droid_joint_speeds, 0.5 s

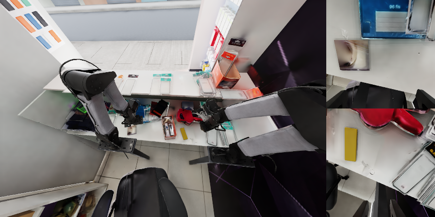R joints 25 88 22 -16 0 -2, 173 -221 191, 11 6 -99, 46 -89 0, 30. L joints -11 111 20 6 -1 -27, 185 286 126, 8 2 -100, 29 -96 0, 91. Camera -82 5 803, 53 10 -84, 11 -99 -5

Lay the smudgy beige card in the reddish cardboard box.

[0.00, 0.00, 0.00, 0.00, 0.00, 0.00, 0.68, 0.58, 0.87, 0.19, 0.72, 0.00, 0.41, 0.00]
